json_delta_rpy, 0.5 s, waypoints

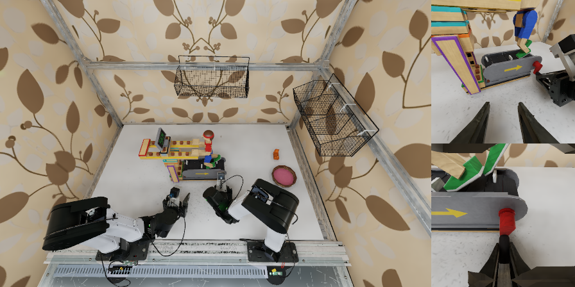R 289 -95 35, 86 2 -50, 3 -100 0, 16. L 214 73 97, 91 -31 -28, -32 -95 -1, 48. Camera -112 -76 867, 63 1 -78, 1 -100 0

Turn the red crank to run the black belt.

{"right": {"position": {"x": 4.9, "y": 27.0, "z": 32.1}, "rotation": {"roll": 1.6, "pitch": -1.5, "yaw": -0.6}, "grip": 0.00}, "left": {"position": {"x": 0.1, "y": 0.0, "z": 0.1}}}
